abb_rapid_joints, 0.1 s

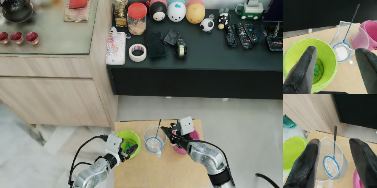R joints -52 -37 10 -1 75 53 -18, 391 -72 373, 74 50 -46, 37 -87 -33, 35. L joints -36 46 -8 -15 -78 51 12, 345 89 357, 67 -54 -50, -51 -83 22, 50. Camera 59 32 1295, 46 -1 -89, -5 -100 -2
T_ROB_R: MoveAbsJ [-52.0,-36.7,10.4,-1.4,74.6,52.7,-18.1], vmax, fine, tool0;
T_ROB_R: g_MoveTo 35.0;
T_ROB_L: MoveAbsJ [-35.9,46.3,-7.8,-15.1,-77.7,50.7,11.9], vmax, fine, tool0;
T_ROB_L: g_MoveTo 49.8;

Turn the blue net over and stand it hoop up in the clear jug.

T_ROB_R: MoveAbsJ [-52.2,-36.4,10.7,-1.2,74.1,52.3,-17.8], vmax, fine, tool0;
T_ROB_R: g_MoveTo 33.8;
T_ROB_L: g_MoveTo 50.3;
